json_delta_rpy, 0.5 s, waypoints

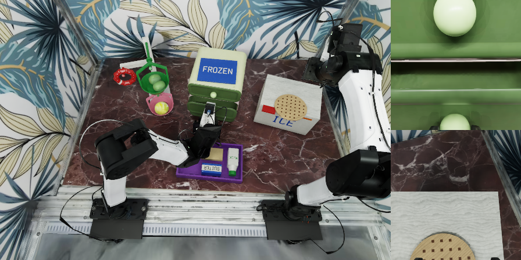R 388 -369 287, 60 -19 -77, -30 -95 -1, 50. L 336 -25 116, 95 -19 -26, -20 -98 -1, 23. Camera -127 11 844, 48 3 -88, 1 -100 -2

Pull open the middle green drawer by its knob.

{"right": {"position": {"x": -0.1, "y": 0.2, "z": 0.0}}, "left": {"position": {"x": -42.4, "y": 10.5, "z": -0.4}, "rotation": {"roll": 0.0, "pitch": -0.1, "yaw": -0.3}, "grip": 0.19}}
